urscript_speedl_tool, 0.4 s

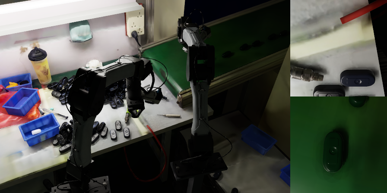R 273 755 1170, 56 72 41, 64 -5 -77, 60. L -45 825 844, 2 100 3, 16 3 -99, 56. Camera 935, 0 66 75, 100 0 0

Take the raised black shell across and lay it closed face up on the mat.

speedl(in_tool([0.000, 0.001, 0.002, -0.01, 0.00, -0.01]), a=5) # right
rq_move(89) # right
speedl(in_tool([-0.002, 0.002, 0.001, -0.01, -0.01, 0.00]), a=5) # left
rq_move(111) # left
